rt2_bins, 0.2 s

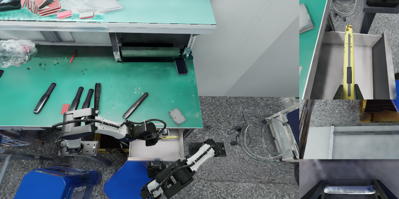R -64 -82 -157, 71 0 -70, 0 100 1, 65. L 58 -95 26, 6 -71 -70, -100 -8 0, 14. Camera -168 -17 951, 45 -2 -89, 0 -100 2

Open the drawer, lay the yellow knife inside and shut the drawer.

0 128 128 128 128 128 128 129 127 128 106 128 128 126 255
